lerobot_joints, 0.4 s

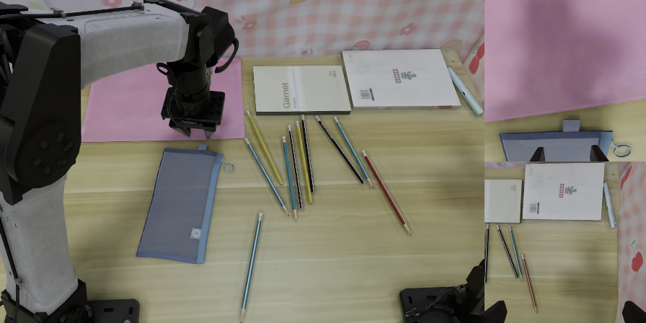R joints -13 77 97 -83 -7 -12, 279 -354 301, 46 2 -89, 1 -100 -2, 95. L joints -30 116 87 -60 0 -21, 333 121 48, 2 0 -100, -15 -99 0, 38. Camera -52 59 596, 50 -3 -87, -4 -100 1
{"right_j1.pos": -12.7, "right_j2.pos": 77.2, "right_j3.pos": 96.5, "right_j4.pos": -82.9, "right_j5.pos": -6.6, "right_j6.pos": -11.6, "right_grip.pos": 100, "left_j1.pos": -29.9, "left_j2.pos": 116.2, "left_j3.pos": 86.5, "left_j4.pos": -59.6, "left_j5.pos": -0.3, "left_j6.pos": -21.2, "left_grip.pos": 40}

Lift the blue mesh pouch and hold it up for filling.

{"right_j1.pos": -12.7, "right_j2.pos": 77.2, "right_j3.pos": 96.5, "right_j4.pos": -82.9, "right_j5.pos": -6.6, "right_j6.pos": -11.6, "right_grip.pos": 100, "left_j1.pos": -30.3, "left_j2.pos": 117.9, "left_j3.pos": 86.4, "left_j4.pos": -59.3, "left_j5.pos": 0.0, "left_j6.pos": -21.6, "left_grip.pos": 39}
